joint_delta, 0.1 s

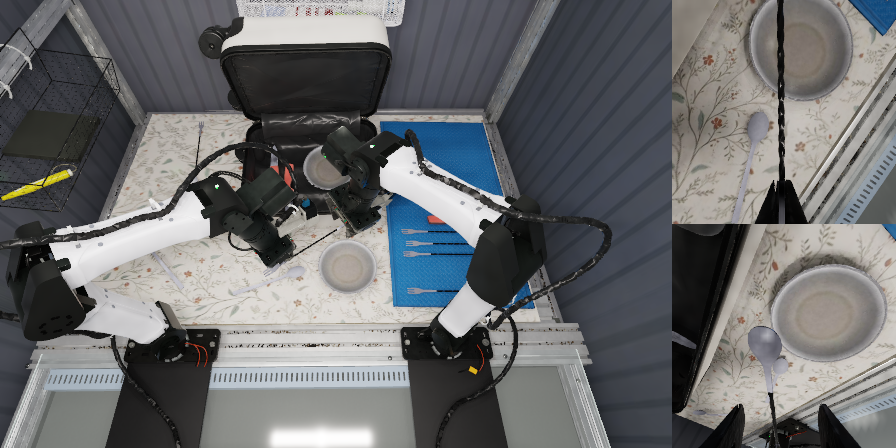R joints 42 91 81 -70 -9 97, 221 -75 157, 2 23 -97, -82 -55 -14, 50. L joints -53 80 64 -56 11 -1, 156 46 141, 4 -35 -93, -81 -56 17, 6. Camera -179 -47 827, 52 -1 -86, -1 -100 1

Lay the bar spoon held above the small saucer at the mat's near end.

R512506478546490504501 L495506491511493492494
